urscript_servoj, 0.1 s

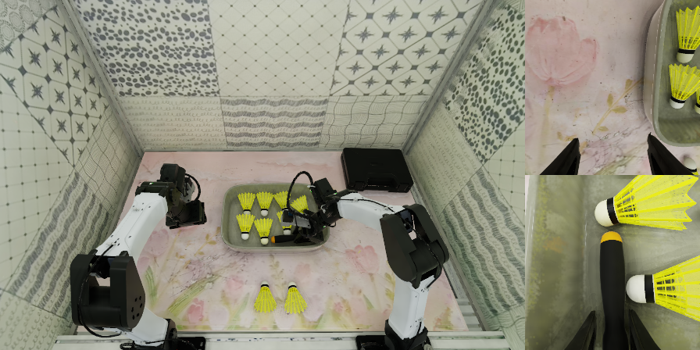R joints 23 112 72 -38 -34 -62, 321 -68 31, -7 57 -82, 100 0 -9, 29. L joints -3 89 71 -56 10 -8, 334 259 122, 25 -19 -95, 4 -98 21, 60. Camera -104 49 878, 64 0 -77, -1 -100 0
servoj([0.4051, 1.9482, 1.2562, -0.6642, -0.5885, -1.0781]) # right
rq_move(174) # right
servoj([-0.0610, 1.5515, 1.2420, -0.9716, 0.1695, -0.1478]) # left
rq_move(89) # left

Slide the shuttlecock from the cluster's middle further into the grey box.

servoj([0.4056, 1.9601, 1.2464, -0.6965, -0.6215, -1.0815]) # right
rq_move(177) # right
rq_move(88) # left
